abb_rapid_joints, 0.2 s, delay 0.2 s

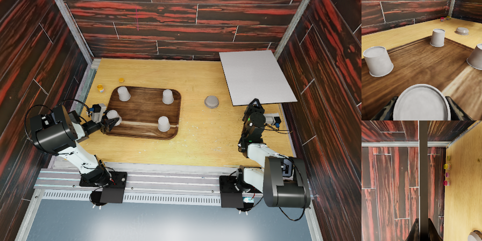R joints -1 63 9 51 19 90, 328 -359 190, 95 -32 -5, -5 0 -100, 9. L joints 33 93 20 26 72 44, 294 307 78, 70 -68 -23, -69 -72 4, 56. Camera -190 -31 886, 50 1 -86, 3 -100 1
T_ROB_R: MoveAbsJ [-0.6,63.2,9.4,51.1,18.7,90.0], vmax, fine, tool0;
T_ROB_R: g_MoveTo 9.2;
T_ROB_L: MoveAbsJ [33.0,93.2,19.6,26.5,72.0,43.6], vmax, fine, tool0;
T_ROB_L: g_MoveTo 55.6;

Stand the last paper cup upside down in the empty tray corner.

T_ROB_R: g_MoveTo 0.0;
T_ROB_L: MoveAbsJ [32.7,104.5,18.0,42.7,71.4,43.9], vmax, fine, tool0;
T_ROB_L: g_MoveTo 52.9;
